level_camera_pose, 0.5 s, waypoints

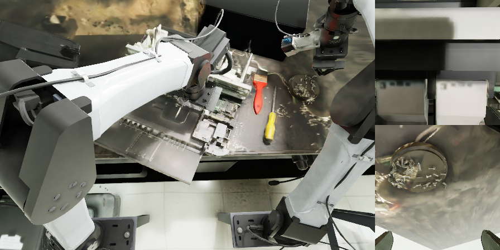R 408 413 398, 42 90 10, 21 -20 96, 92. L 33 478 302, 10 95 31, 92 2 -38, 88. Camera 553, 2 92 40, 100 -2 0
R602603350542590510521480596092 L508620326510595531592502462088

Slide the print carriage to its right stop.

L507620326512595530592500462089
